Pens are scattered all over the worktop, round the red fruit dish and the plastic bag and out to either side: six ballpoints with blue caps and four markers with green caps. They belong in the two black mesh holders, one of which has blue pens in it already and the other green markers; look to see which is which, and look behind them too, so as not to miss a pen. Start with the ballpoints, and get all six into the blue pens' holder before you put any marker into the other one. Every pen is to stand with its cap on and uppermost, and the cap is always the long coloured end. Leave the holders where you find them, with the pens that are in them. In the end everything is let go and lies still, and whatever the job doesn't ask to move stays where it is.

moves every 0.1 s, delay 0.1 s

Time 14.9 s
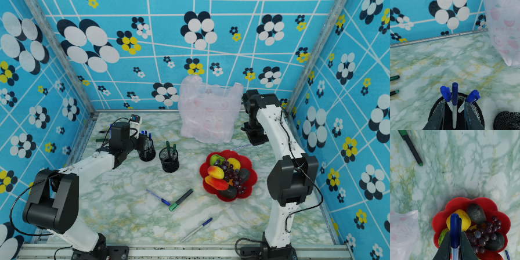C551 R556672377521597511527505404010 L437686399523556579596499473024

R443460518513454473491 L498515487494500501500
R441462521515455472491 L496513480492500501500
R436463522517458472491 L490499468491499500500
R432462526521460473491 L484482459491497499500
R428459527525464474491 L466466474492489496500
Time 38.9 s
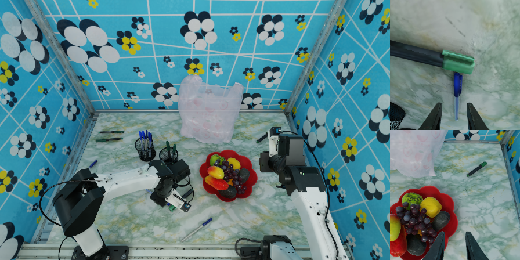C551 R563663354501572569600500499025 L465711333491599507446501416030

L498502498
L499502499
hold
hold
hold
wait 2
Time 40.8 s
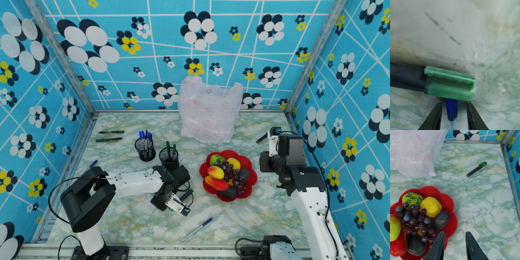C551 R563663354501572569600500499025 L464720332489599506447499415029

L497509498498499501485
L496511497497499501488
L496511497497499501481
L496511497497499501486
L496511497497499501491
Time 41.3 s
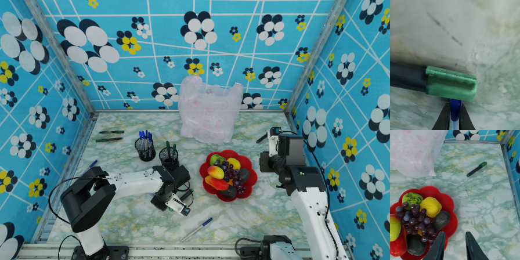C551 R563663354501572569600500499025 L464720333489599506447500415010

L496511497497499501491
L497511497498499501491
L496511497
L496512497
L494509496497499502491
L492506495497499503491
L492493495497498503491
L492480496497497502491
L493458505502490498491
L499437517508483491491
L501423538518469478491
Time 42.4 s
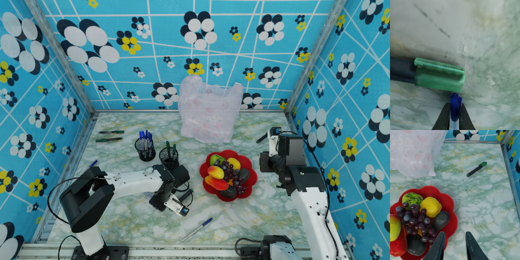C551 R563663354501572569600500499025 L462716332486599504450497413010

L499420550524459471491
L492427555525454466491
L493431558526453463491
L492432561526453460491
L490431561527454457491
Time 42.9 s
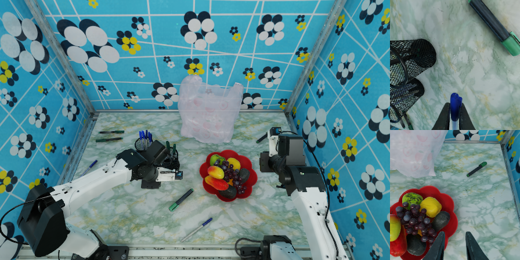C551 R563663354501572569600500499025 L458690349510594531504531405010

L489429561527457454491
L488425562528459452491
L488418563530463449491
L486413564533466447491
L484413564535471446491
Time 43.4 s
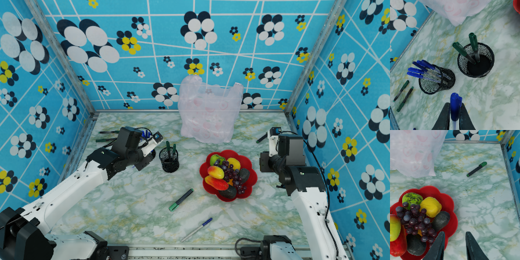C551 R563663354501572569600500499025 L449672369523572565568535436010

L482412564536474447491
L483429562533481454491
L486446559530486462491
L492478545520492477491
L498497531512496488491
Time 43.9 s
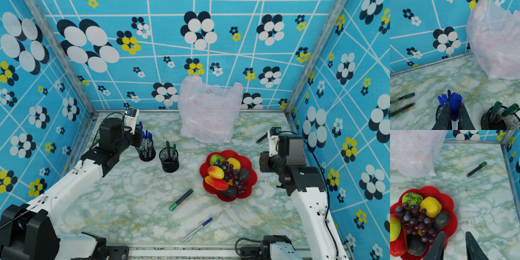C551 R563663354501572569600500499025 L441660391525541588595506470010

L501486518511499494491
L500473512513500495491
L500465509514501496491
L499466508513501496491
L499469507512501497491
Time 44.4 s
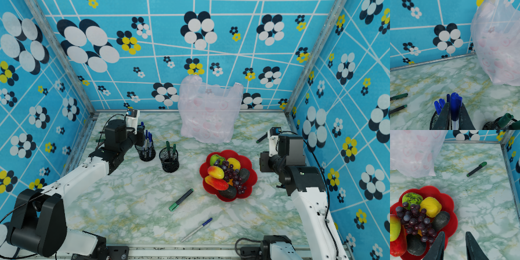C551 R563663354501572569600500499025 L441666395524540588596501473010

L498469507512500497491
L499471506511500497491
L500475504509500498491
L500479503507500498491
L500484501505500499491
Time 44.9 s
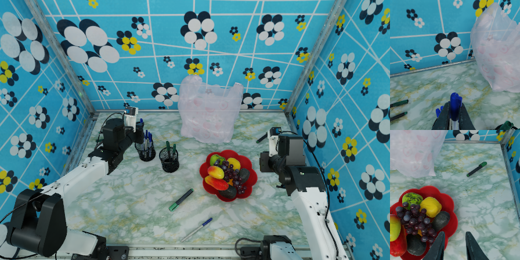C551 R563663354501572569600500499025 L441662397525534590596501473010

L500488501504500499491
L500493501
L500497501
hold
hold
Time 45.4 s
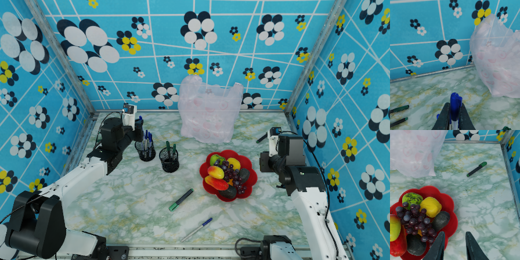C551 R563663354501572569600500499025 L441658397526529592596501473010

hold
L501503501501500500491
L501506501503500500491
L502523500503500500491
L502543498
L503564496497499501491
L504572496494499502491
L503566495494499502491
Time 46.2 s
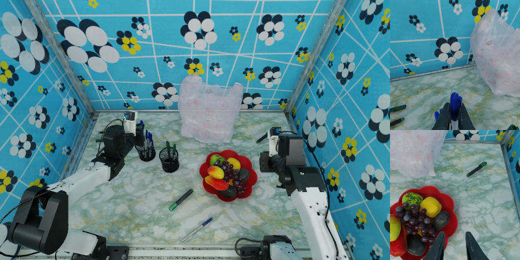C551 R563663354501572569600500499025 L440668397526527593596501473010

L503557494494500502491
L503542494496500502491
L503534494495500502491
L503525494496500502517
L502522494496500502517
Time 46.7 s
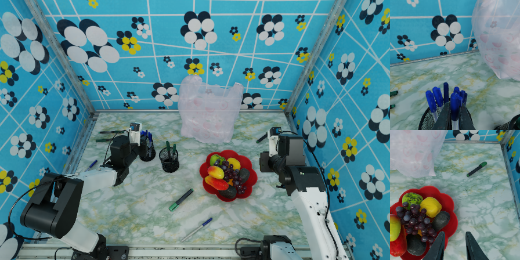C551 R563663354501572569600500499025 L441682395526532591596501473011

L501523494495499502514
L501527493493499502500
L499527487491499503500
L497527480489500504500
L491525465485500507500
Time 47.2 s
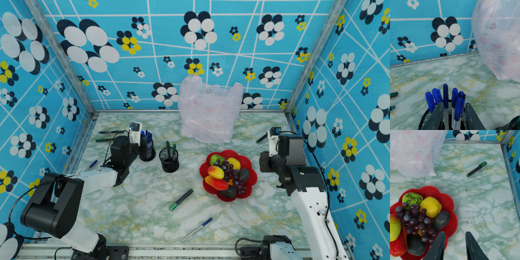C551 R563663354501572569600500499025 L441683395526531591596501473025

L485518452482500510500
L470517451476499516500
L456525455470498523500
L445540464461497527500
L441545469457497528500
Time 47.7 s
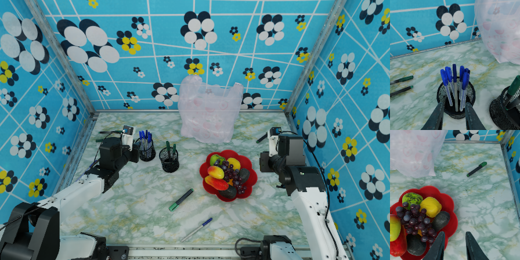C551 R563663354501572569600500499025 L432679384519546586596509474025

L441548471453500527500
L441553470450501525500
L441559469446504522500
L442558467445505519500
L443553468446508513500
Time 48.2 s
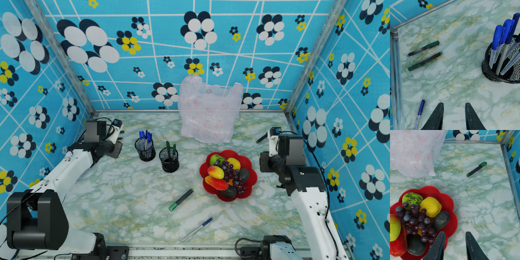C551 R563663354501572569600500499025 L408685384498581559593523472025

L445549467448509509500
L447550467450509504505
L451550467452510501505
L458551468457509497500
L463549469462508495500
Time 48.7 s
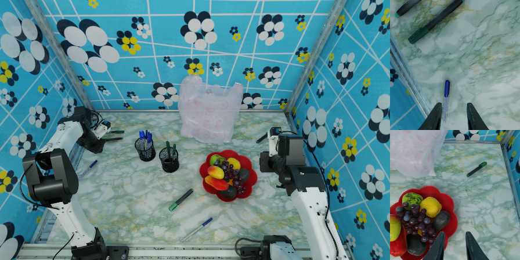C551 R563663354501572569600500499025 L383699386490598517590516459030

L474541471471506495500
L482533476477504496500
L495523476482503496500
L503517476484503496500
L507515473485502496500
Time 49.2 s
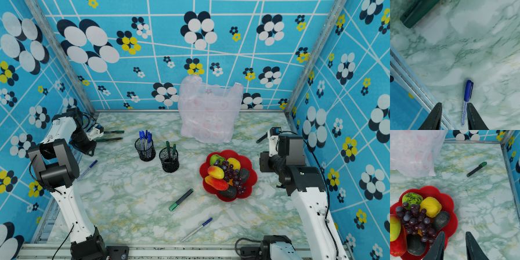C551 R563663354501572569600500499025 L370708388492600502589508454030

L508516473485502497500
L508516474486501497500
L507516474486501497500
L507515476487501497500
L507513479488501497500
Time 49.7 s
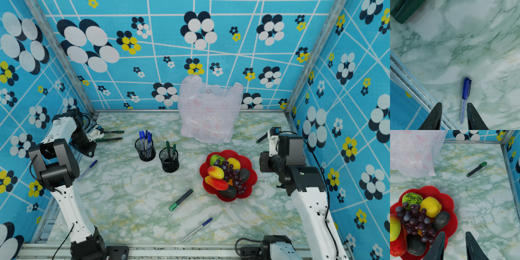C551 R563663354501572569600500499025 L370709386492600498588506453030

L506508484492501498500
L504503489495500499500
L503500495
L501498500
L500498501
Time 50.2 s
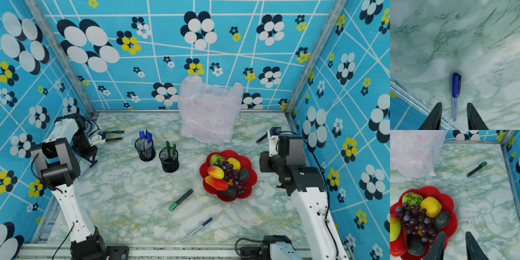C551 R563663354501572569600500499025 L372712380494599489588499452030

L500498502
L500498502
L500498502
L499498502
L499498502
L500498502
L500498502
L499498502
L499498502
L499498502
L500498502
L500498502
L498507503502501500500
L497516505
L498520503
L501523498
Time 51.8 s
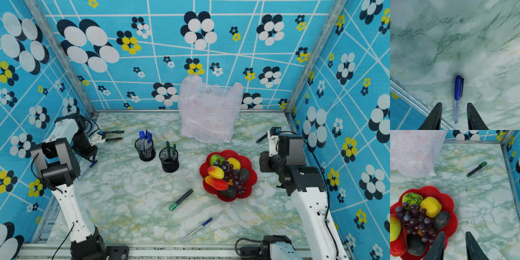C551 R563663354501572569600500499025 L371713382494599491588501453030

L502524496498502499500
L502523495497502499500
L501520496497502499500
L502521495496502498500
L503523493495502498494
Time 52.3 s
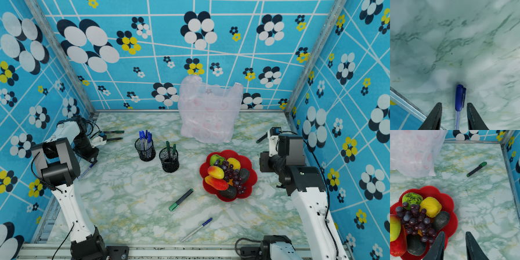C551 R563663354501572569600500499025 L371717382493599492588502453030

L504523491495502497494
L504522490495502497485
L504521491495502497489
L504518492495502497481
L503516493496502497486
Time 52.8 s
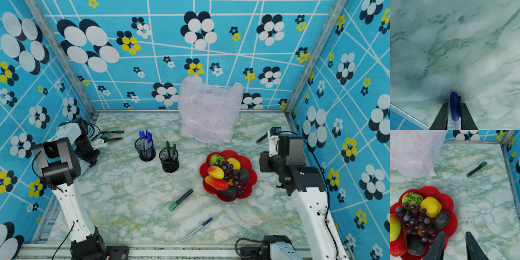C551 R563663354501572569600500499025 L371720381494599490588501453014

L503515493496502498491
L503515494496502498491
L503515493496502498491
L503516493496502498491
L503516493496502498491
L503512492496501498491
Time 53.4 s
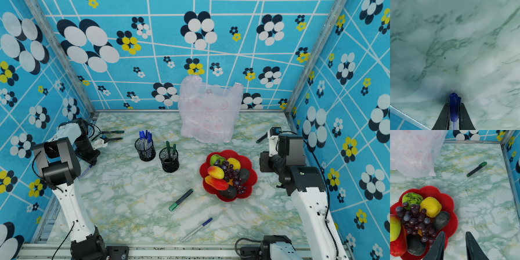C551 R563663354501572569600500499025 L372720381494599490588500452010

L503507491495501498491
L503493491496500498491
L503479491496500499491
L507458497501497500491
L510438508509495502491
L522422520522492503491
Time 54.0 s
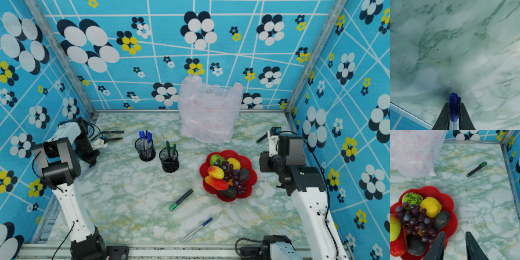C551 R563663354501572569600500499025 L372718379495599487588498453010

L534410528533490504491
L549409530540489501491
L555417530543489497491
L556425529545489492491
L555427530547490489491
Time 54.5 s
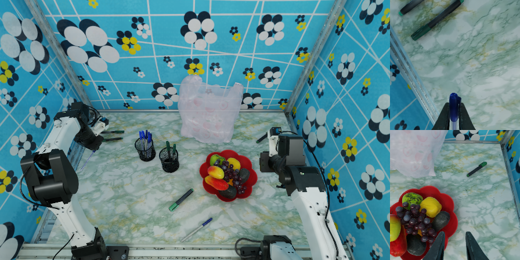C551 R563663354501572569600500499025 L388689385492597522591516462010

L556422530550492485491
L558414531553494483491
L559410530555497479491
L560407529556499476491
L559412527553502473491
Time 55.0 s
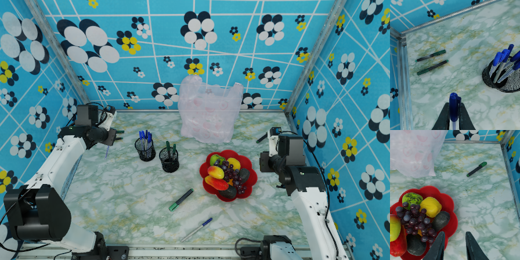C551 R563663354501572569600500499025 L410670389504575566596516476010

L559415525552504472491
L552436524544505475491
L546453522537506478491
L530472519525504485491
L519488518515503491491
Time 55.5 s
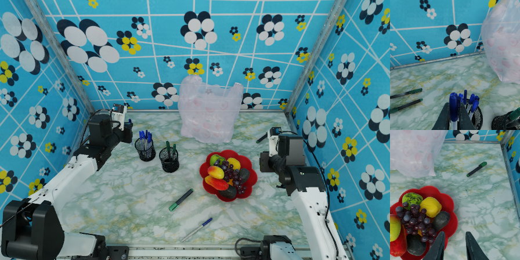C551 R563663354501572569600500499025 L431661395522541588597500475010

L510486514511502495491
L507481509510501496491
L506473506512501497491
L506471505512501497491
L505473504511501497491
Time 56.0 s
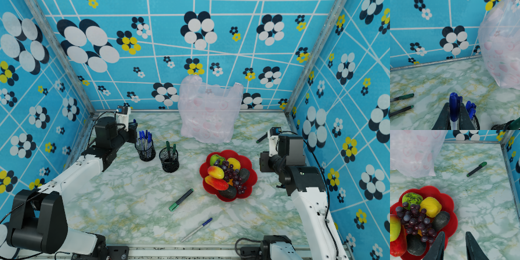C551 R563663354501572569600500499025 L433665398524539589597498474010

L504474504510501497491
L504476503509501497491
L503480502508501498491
L502483501506501498491
L501488500504501499491
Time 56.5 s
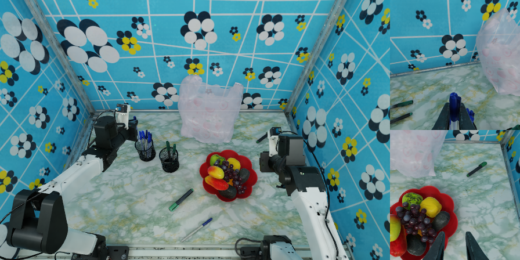C551 R563663354501572569600500499025 L434661399526532591596497474010

L500492499
L500495499
L499498499
hold
hold
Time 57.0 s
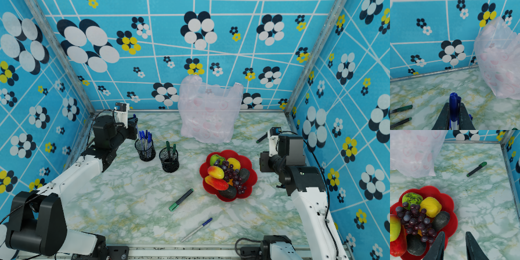C551 R563663354501572569600500499025 L435658399527529592596497473010

hold
L499504501501500500491
L499508502503500500491
L498524501503500500491
L497539501
L496553501499500501491
L496560502497500501491
L494557501496500501491
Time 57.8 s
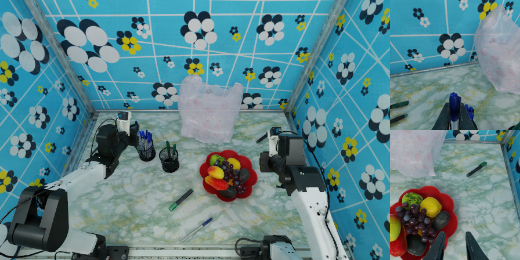C551 R563663354501572569600500499025 L435670397528529592596497472010

L493550501497500501491
L494535501498499501491
L496525501498499501491
L497515501498500501517
L497512501498500501517
